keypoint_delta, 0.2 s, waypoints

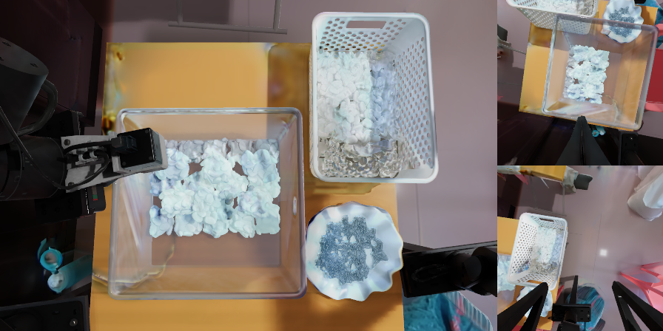R 399 332 166, -7 88 47, 99 0 14, 92. L -155 388 45, 39 92 9, 16 2 -99, 0. Camera 651, 0 99 13, 100 0 0

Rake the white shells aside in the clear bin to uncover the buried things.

L512499498501500484505501485
